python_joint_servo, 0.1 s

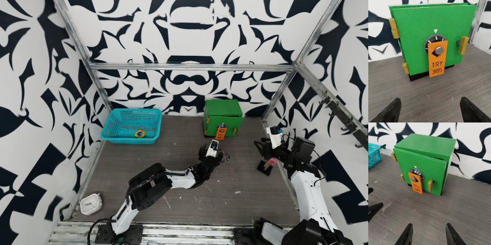R joints -24 71 54 -19 -44 -25, 360 -336 253, 81 39 -43, 42 -91 -2, 42. L joints -59 126 75 37 -37 -7, 385 -129 143, 92 -34 -20, -36 -93 -3, 76. Camera -60 27 873, 65 0 -76, 2 -100 1
right.servo_j([-0.419, 1.231, 0.944, -0.339, -0.760, -0.443])
right.gripper.move(0.042)
left.servo_j([-1.036, 2.194, 1.305, 0.640, -0.648, -0.117])
left.gripper.move(0.076)

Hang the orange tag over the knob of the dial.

left.servo_j([-1.042, 2.168, 1.291, 0.639, -0.642, -0.126])
